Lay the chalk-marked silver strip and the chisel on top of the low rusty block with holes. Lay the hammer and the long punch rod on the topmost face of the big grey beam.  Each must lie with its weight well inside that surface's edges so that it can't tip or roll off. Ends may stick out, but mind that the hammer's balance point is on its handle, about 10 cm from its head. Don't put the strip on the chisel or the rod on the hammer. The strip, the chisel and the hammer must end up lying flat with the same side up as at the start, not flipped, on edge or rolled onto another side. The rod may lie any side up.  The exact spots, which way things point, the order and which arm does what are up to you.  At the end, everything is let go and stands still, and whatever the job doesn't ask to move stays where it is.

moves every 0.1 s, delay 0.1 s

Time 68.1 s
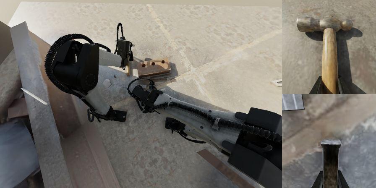C578 R512642262500599516599502488021 L464641362498570571600499503024

R504500498499500498480 L501505497497500500478
R505485499 L501501499
R505471501 L501496500499500500490
R506457506499497498490 L501491502
R502445513501494501490 L500486504501500500490
R500439517502492502490 L501482505
R502452511502492501490 L501481506502501500490
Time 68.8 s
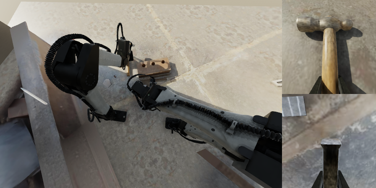C578 R514634264502599514600500490021 L464641362498570571600499503024

R507461516501490500490 L501476507503501500490
R511467523500487499490 L501471509505501500490
R511464534501486501490 L501466510506501500490
R504468529502487502490 L502465511506501500490
R504479530502486501490 L501461511507501500490
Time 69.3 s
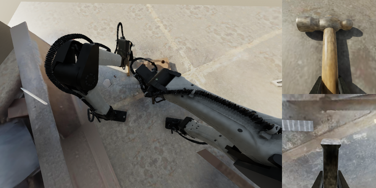C578 R518622274500599514600500499021 L464641362498571570600499503024

R505488532500485499490 L501457512508501500490
R508490540500485500490 L500452514509501500490
R503488536502488501490 L500451514509501500490
R501486537503487502490 L499448514510501500490
R500486540503486503490 L499445515510501499490
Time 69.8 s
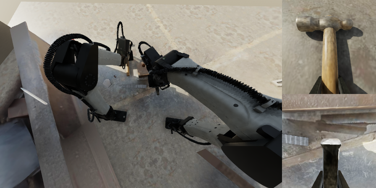C578 R523621287500599512599498512021 L464641361498572569600500503024

R503487547503486503490 L498442517511501499490
R503488539503488502490 L498442518512500499490
R501488538503487502490 L497439519513500499490
R501488540503486503490 L496436520514500498490
R503487547503486503490 L496433522515500498490
